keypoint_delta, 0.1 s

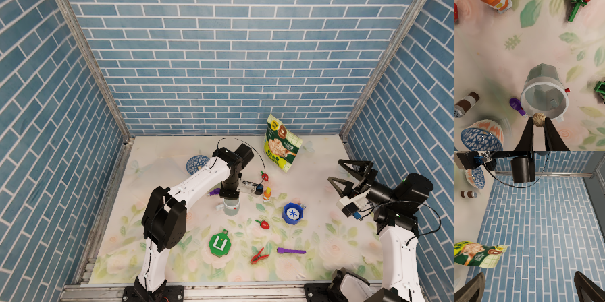R 341 583 396, -79 2 62, -3 -100 -2, 91. L 27 792 435, 7 99 9, -18 10 -98, 13. Camera 916, 1 77 63, 100 -1 0

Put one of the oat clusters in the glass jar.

R500500500500500500500500500 L495532498507498512503498503
